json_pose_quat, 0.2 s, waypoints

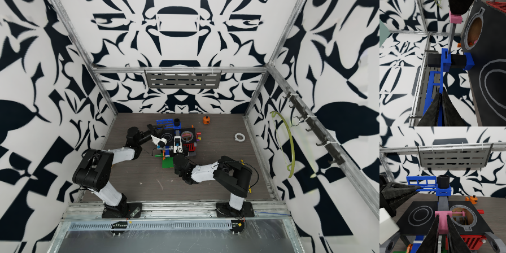R 323 9 212, 99 10 -1, 10 -99 0, 14. L 411 100 227, 61 -79 0, 1 1 -100, 5. Camera -129 -46 891, 63 -2 -77, -1 -100 1
{"right": {"position": [0.323, 0.009, 0.212], "rotation": [0.036, -0.709, -0.038, -0.704], "gripper": 0.014}, "left": {"position": [0.411, 0.100, 0.227], "rotation": [0.234, -0.223, 0.672, -0.666], "gripper": 0.005}}

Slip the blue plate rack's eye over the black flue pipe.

{"right": {"rotation": [0.037, -0.708, -0.037, -0.704], "gripper": 0.000}, "left": {"position": [0.411, 0.101, 0.222], "rotation": [0.230, -0.231, 0.677, -0.660], "gripper": 0.000}}
